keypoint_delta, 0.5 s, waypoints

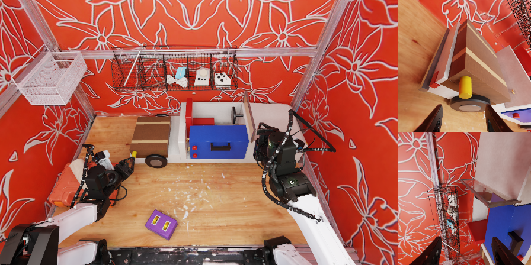R 207 548 461, -1 28 96, 1 96 -28, 62. L -306 744 471, 26 30 92, 71 -71 3, 50. Camera 874, -1 76 65, 100 1 0

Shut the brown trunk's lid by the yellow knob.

R500500500500496501500505499 L498500495505495500498500502
